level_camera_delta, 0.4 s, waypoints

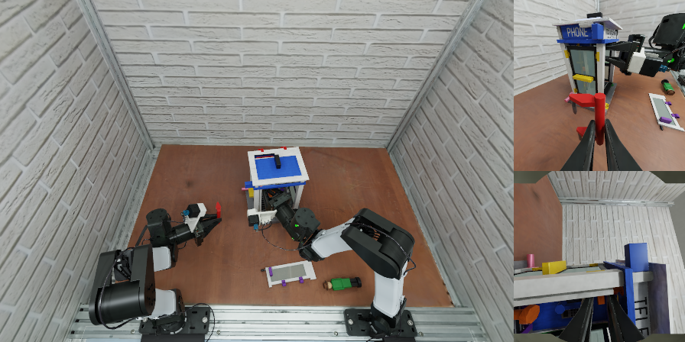R 34 700 481, -56 -13 82, 8 -99 -10, 17. L -128 758 398, 85 13 50, 51 0 -86, 11. Camera 897, 1 78 62, 100 -1 0

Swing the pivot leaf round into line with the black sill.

R500501502500500500499 L500500500500500500489
